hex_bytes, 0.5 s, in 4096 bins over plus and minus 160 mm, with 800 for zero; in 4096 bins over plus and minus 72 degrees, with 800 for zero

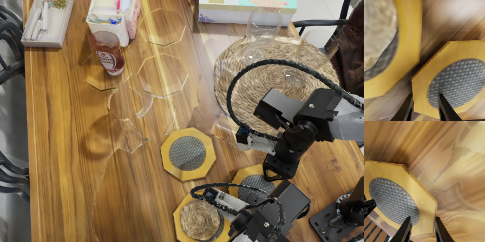R 214 681 161, -15 95 -27, 49 31 81, 33. L 156 690 65, 14 96 26, 50 -29 82, 34. Camera 714, 0 92 40, 100 0 0

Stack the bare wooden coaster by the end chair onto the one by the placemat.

8058008058017FA7FFA6F8087FF8017FC8037F8A45
